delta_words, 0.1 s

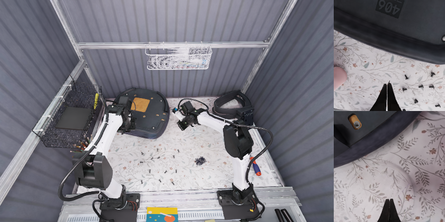R 83 823 556, -35 88 31, 71 3 70, 0. L -228 703 446, -8 96 25, 99 6 9, 0. Camera 881, -1 77 64, 100 1 0

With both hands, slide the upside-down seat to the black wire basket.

R left 18 up 10 away 42 tipaway 7 ccw 6 tipleft 7 L left 29 up 2 away 49 tipaway 2 ccw 1 tipleft 4
